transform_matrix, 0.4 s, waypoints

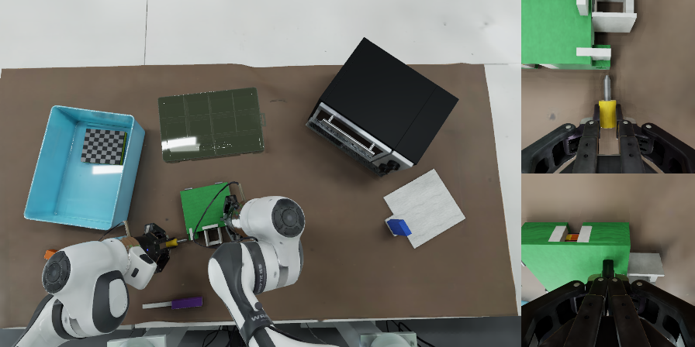R 448 112 50, 0 44 -90, -99 -15 -7, 0. L 377 273 19, 4 -31 -95, -98 -20 2, 19. Camera 458 19 877, 14 -1 -99, -1 -100 1
right matrix: 0.163 -0.987 -0.001 0.448 -0.886 -0.147 0.441 0.112 -0.435 -0.070 -0.898 0.050; gripper: 0.000
left matrix: 0.193 -0.980 0.044 0.377 -0.931 -0.197 -0.308 0.273 0.310 0.018 -0.950 0.019; gripper: 0.019

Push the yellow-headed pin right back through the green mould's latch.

right matrix: 0.165 -0.986 -0.003 0.448 -0.885 -0.149 0.440 0.112 -0.434 -0.070 -0.898 0.050
left matrix: 0.183 -0.981 0.058 0.383 -0.932 -0.192 -0.307 0.274 0.312 0.002 -0.950 0.023; gripper: 0.000
